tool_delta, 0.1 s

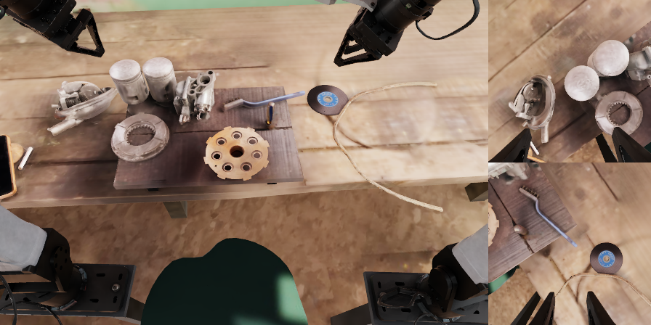R 170 334 429, -41 89 22, 49 0 87, 33. L -273 319 441, 21 93 31, 83 1 -56, 81. Camera 559, 0 85 53, 100 0 0

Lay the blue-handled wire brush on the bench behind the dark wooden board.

R533489528514503475499 L518507514493501515499
